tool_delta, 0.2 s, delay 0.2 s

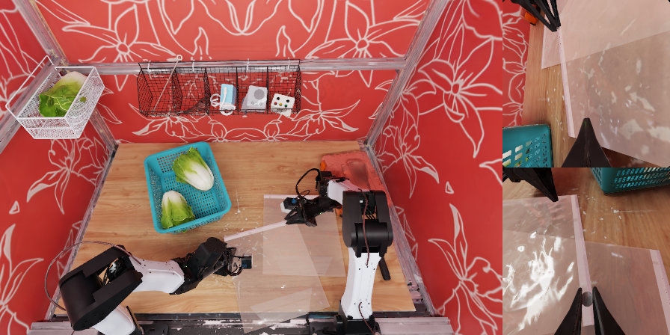R 125 891 446, -74 66 -9, -12 0 99, 15. L -75 896 339, 48 66 58, 3 65 -76, 0. Camera 913, -1 79 61, 100 1 0

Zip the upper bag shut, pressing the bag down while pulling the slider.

R489510486496497498485 L493508501498497500500
